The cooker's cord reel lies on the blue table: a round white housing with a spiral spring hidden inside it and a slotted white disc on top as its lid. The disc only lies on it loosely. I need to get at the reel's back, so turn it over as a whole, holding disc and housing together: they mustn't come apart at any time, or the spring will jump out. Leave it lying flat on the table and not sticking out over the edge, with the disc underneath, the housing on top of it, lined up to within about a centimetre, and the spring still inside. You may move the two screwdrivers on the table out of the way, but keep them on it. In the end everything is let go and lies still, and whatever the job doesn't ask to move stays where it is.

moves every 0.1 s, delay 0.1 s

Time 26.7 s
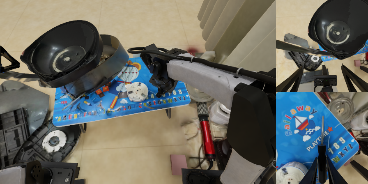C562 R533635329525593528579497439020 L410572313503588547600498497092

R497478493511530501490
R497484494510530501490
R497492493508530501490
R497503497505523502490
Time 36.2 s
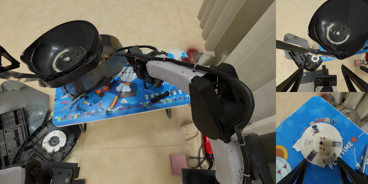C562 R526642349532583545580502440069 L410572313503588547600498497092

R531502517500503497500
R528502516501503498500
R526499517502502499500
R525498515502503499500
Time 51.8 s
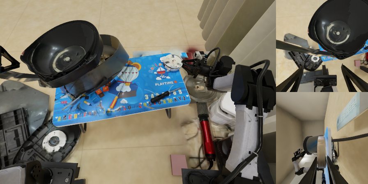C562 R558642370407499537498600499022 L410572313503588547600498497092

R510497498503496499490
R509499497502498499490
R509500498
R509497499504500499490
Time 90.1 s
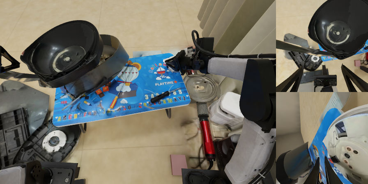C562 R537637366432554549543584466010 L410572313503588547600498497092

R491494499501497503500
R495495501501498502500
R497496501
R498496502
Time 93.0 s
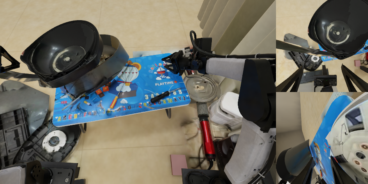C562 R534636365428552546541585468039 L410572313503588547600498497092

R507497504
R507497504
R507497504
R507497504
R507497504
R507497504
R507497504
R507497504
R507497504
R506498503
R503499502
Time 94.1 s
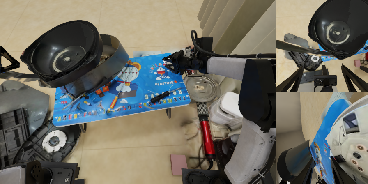C562 R535636366429552547541585467039 L410572313503588547600498497092

hold
hold
R501499500501501500505
R501499500501501500505
hold
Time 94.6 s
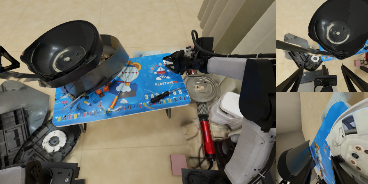C562 R535636366429552547541585468043 L410572313503588547600498497092

hold
hold
R501501499
R502502498
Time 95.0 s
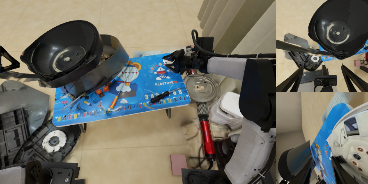C562 R535635366429551548540586468044 L410572313503588547600498497092

R503502499
R505502499
R506502499499501499500
R505502499
R503502499
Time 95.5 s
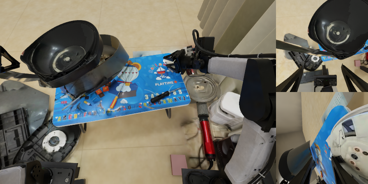C562 R536635367429551548540586468044 L410572313503588547600498497092

R502502499
R502502499
R502502499
R502502499
R502502499
R502501499
R502501499
R502501500
R502501500
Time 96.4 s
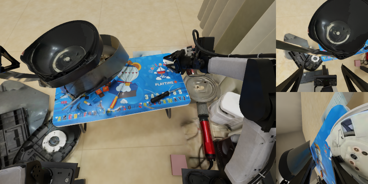C562 R536635366429551548540586467044 L410572313503588547600498497092

R502501500
R502501500
R498501499
R494501497500499499500
R494501497
R491501497
R490501496500498499500
R491501496
R491501497500498499508
R491501496500498499508
R492501497500499499505
R493503497
R493503497
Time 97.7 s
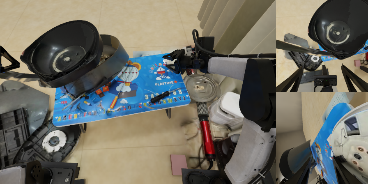C562 R535635366428551547540586468051 L410572313503588547600498497092

R493503497
R495503497
R496503498
R498503498
R499503498499501499500
R500503499
R501503499
R501503499
R500503499
R500503499
R500503499
R500503499
R500503499
R500503499
R500503499
R500502499
R500502499
R500502500
R500502500
R500502499
R500502500
R500502499
R501502500500501499500
R502502500
R504503500500502499500
R505503501
R506503501
R508502501500503499500
R507502501500503499500
R507503501500503499500
R507503501
R507503501500503499500
R507503501
R507503501500503499500
R507503501500503499500
R507503501
R507503501499503499500
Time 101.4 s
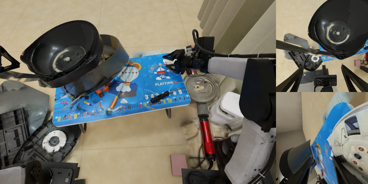C562 R535635366428550547540586469051 L410572313503588547600498497092

R507503501499503499500
R506503501
R505503500
R505503500
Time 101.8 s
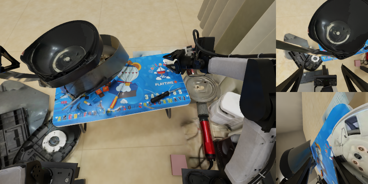C562 R536635366428550548539586469051 L410572313503588547600498497092

R505503500
R505503500
R505503500
R504503500
R503503500
hold
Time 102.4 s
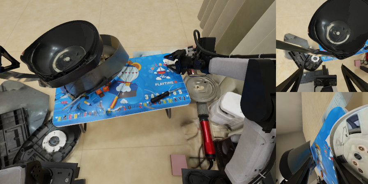C562 R537635366429551549540586468051 L410572313503588547600498497092

hold
hold
R500501500499500500492
R500501500499500500492
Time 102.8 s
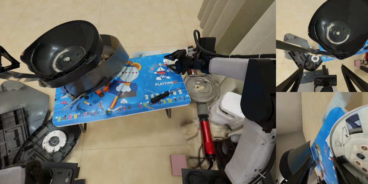C562 R537635366430551549540586467048 L410572313503588547600498497092

R499500500500499500484
R498498500501498501484
R496496501501498501484
R493493501502496502484
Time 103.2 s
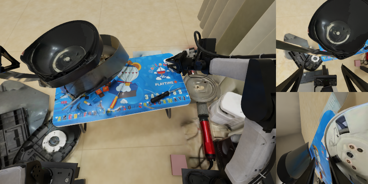C562 R540638366433555550541583463025 L410572313503588547600498497092

R490491501503495503489
R488489501504494504500
R487489501504494504500
R487489501504494504500
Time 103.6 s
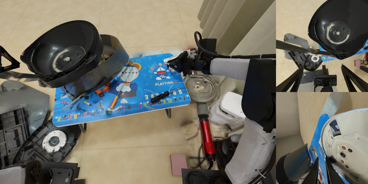C562 R541638366435556551541583462015 L410572313503588547600498497092

R487489501504494504500
R489474500506492503500
R490459500508490501500
R496457500514486498500
R501455503522483495500
R505456506527480493500
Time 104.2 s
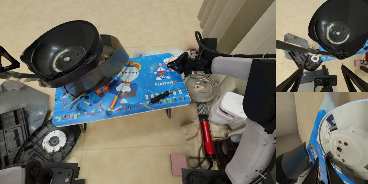C562 R542638363434559547546581463014 L410572313503588547600498497092

R505457506529478492500
R504458506530477491500
R503458505531476491500
R503458505531476491500
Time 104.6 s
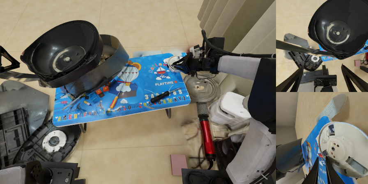C562 R548638363434560546560578485014 L410572313503588547600498497092

R503457506532476491500
R503457506532476491500
R503458506532476491500
R504458506532476491500
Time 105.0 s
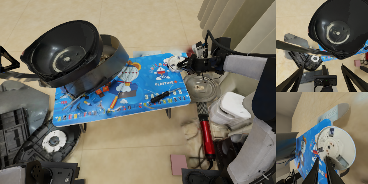C562 R553638362433560544569572507014 L410572313503588547600498497092

R504458506532476491500
R504459506532476490500
R504460507532476490500
R505461507532476491500
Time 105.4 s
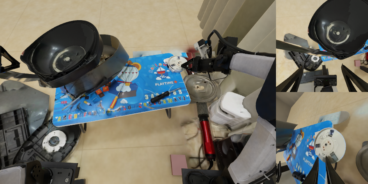C562 R559636361433560543574558535014 L410572313503588547600498497092

R505462507532477491500
R505465506531477491500
R505467505530477491500
R505467506531476491500
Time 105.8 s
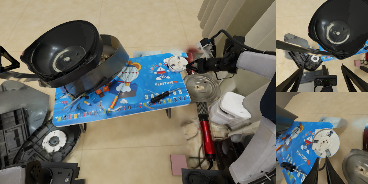C562 R564634360433561542572540557014 L410572313503588547600498497092

R505468507531477491500
R505474506531477491500
R505481506529477491500
R501491506524481495500
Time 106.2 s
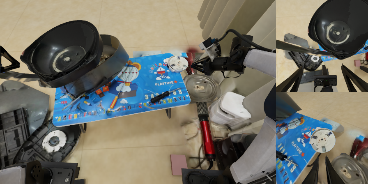C562 R569632359433561543564518575014 L410572313503588547600498497092

R497499508519485498500
R492505507513489501500
R490502505509492504500
R489501503506494505500
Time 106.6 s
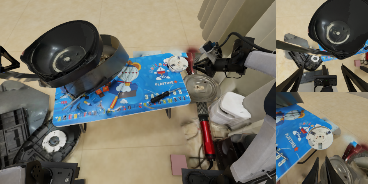C562 R571635361433560544557504582014 L410572313503588547600498497092

R489501502505494506500
R489502501504495506500
R489503501503495506500
R489502501503495506500
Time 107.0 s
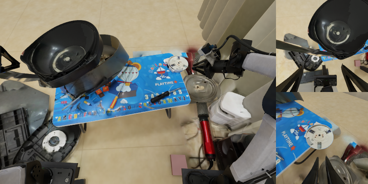C562 R571638361433560544557502582014 L410572313503588547600498497092

R489502502503495506500
R489501501504495506500
R489499501504495506500
R489496501503495506500
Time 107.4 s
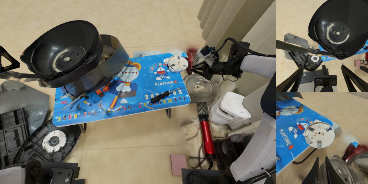C562 R571641361433560544557503582014 L410572313503588547600498497092

R489493502503496506500
R489492502504496507500
R489492502504496507500
R489492501503496507500
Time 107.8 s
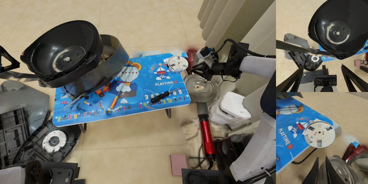C562 R571641361433560544556502583014 L410572313503588547600498497092

R489491502503496506500
R489491502503496506500
R489491502503496506500
R490491502503496506500
R490491502503496506500
R490491502503496506500
